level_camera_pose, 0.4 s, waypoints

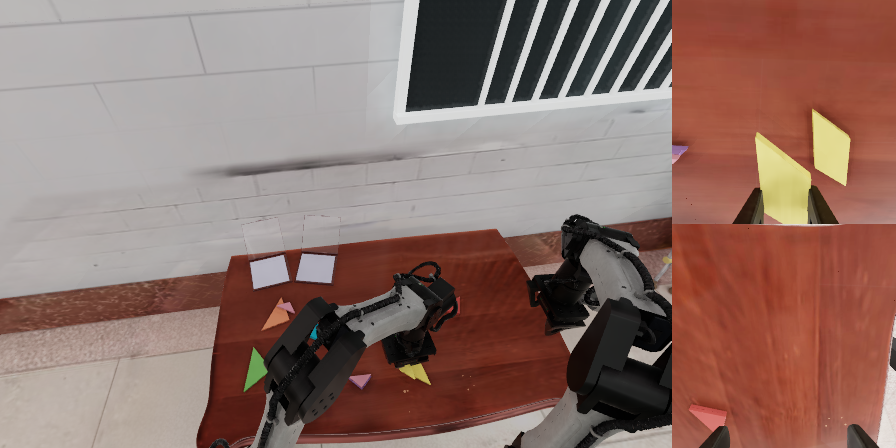R 438 690 385, -1 100 -1, 5 -1 -100, 66. L 135 771 323, 2 100 -4, 98 -2 19, 26. Camera 824, -2 71 70, 100 2 0
R609673346499600499505499400066 L534693331502600496598498519026

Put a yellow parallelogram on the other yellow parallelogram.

R609673346499600499505499400067 L543695332500600500595500530020
